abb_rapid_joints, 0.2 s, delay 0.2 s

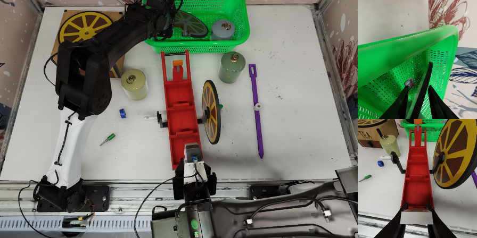R joints 100 94 54 -53 52 96, 90 -27 108, 78 11 -62, 12 -99 -3, 32. L joints -27 143 125 -29 -12 -102, 592 42 89, 68 -11 -72, 71 -14 69, 35. Camera -1 0 700, 34 0 -94, 0 -100 0
T_ROB_R: MoveAbsJ [100.3,94.3,54.5,-53.0,52.5,95.8], vmax, fine, tool0;
T_ROB_R: g_MoveTo 31.9;
T_ROB_L: MoveAbsJ [-27.3,143.4,125.1,-28.5,-11.7,-102.0], vmax, fine, tool0;
T_ROB_L: g_MoveTo 35.1;

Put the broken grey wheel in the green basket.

T_ROB_R: g_MoveTo 0.0;
T_ROB_L: MoveAbsJ [-27.3,141.8,124.2,-27.3,-11.0,-102.0], vmax, fine, tool0;
T_ROB_L: g_MoveTo 36.5;
